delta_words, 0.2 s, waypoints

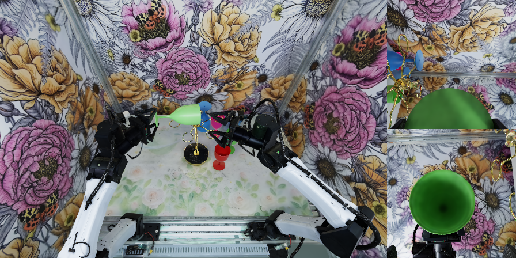R 72 457 414, -87 5 50, 3 100 -6, 92. L -146 445 434, 53 7 84, 8 -100 4, 73. Camera 878, 0 76 65, 100 0 0

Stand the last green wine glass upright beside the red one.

R left 3 up 10 away 2 tipaway 2 tipleft 1 open 1 L right 6 up 4 tipaway 2 ccw 1 tipright 3 close 41
